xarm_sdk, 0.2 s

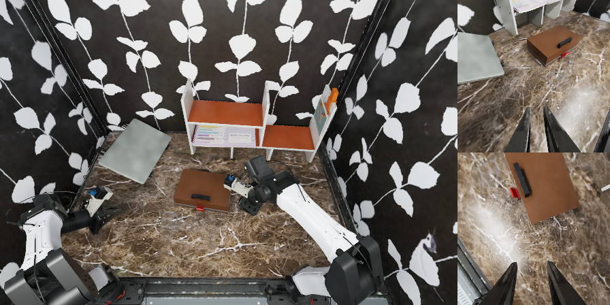R 249 -126 158, 24 35 -90, 87 -49 4, 45. L 223 317 148, 57 -58 -58, -70 -71 2, 21. Camera -131 -64 882, 65 -1 -76, 0 -100 2
right.set_servo_cartesian([249.0, -125.8, 157.6, 177.2, -25.1, 61.8])
right.set_gripper_position(395)
left.set_servo_cartesian([222.5, 317.0, 148.0, 178.3, -54.5, -43.1])
left.set_gripper_position(185)

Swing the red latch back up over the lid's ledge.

right.set_servo_cartesian([244.9, -133.2, 151.6, 180.0, -24.3, 60.2])
right.set_gripper_position(398)
left.set_servo_cartesian([222.6, 316.8, 148.2, 178.2, -54.6, -43.1])
left.set_gripper_position(177)
